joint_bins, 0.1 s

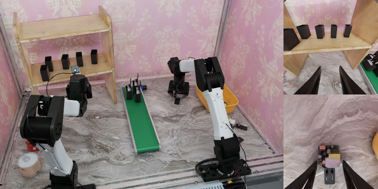R joints 7 133 106 -46 10 29, 513 -277 17, 29 -15 -95, -41 -91 1, 64. L joints -16 79 39 27 -18 -5, 418 239 210, 98 5 -21, 5 -100 1, 46. Camera -587 152 852, 80 -16 -58, -20 -98 0

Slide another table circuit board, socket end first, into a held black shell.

128 128 128 128 128 128 171 139 123 128 124 138 130 125
